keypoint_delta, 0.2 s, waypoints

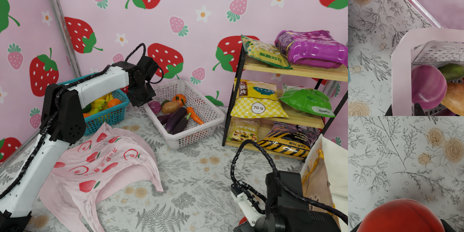R 197 554 226, -1 92 38, 89 -17 42, 71. L -131 520 733, -2 83 55, 86 -26 43, 18. Camera 615, 0 63 78, 100 0 0

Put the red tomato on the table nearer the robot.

R501513494506497503481504496 L500500500496501498504499502
